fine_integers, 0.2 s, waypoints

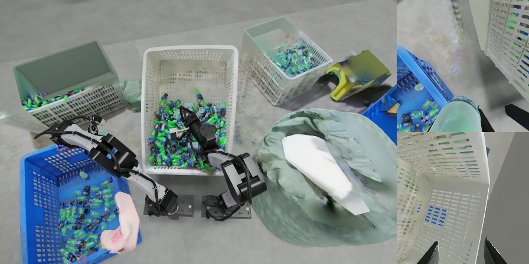R 367 86 554, 81 58 9, -28 24 93, 44. L 259 453 429, 44 -25 -86, -20 -96 18, 30. Camera -173 14 1304, 50 0 -87, 4 -100 2
36744,8567,55355,4822,15916,14440,4363,25853,45258,42933,28207,-2277,7004,2985

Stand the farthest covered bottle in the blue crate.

36750,8589,55341,4819,15918,14443,4464,25018,50940,39022,28391,-769,7359,1983
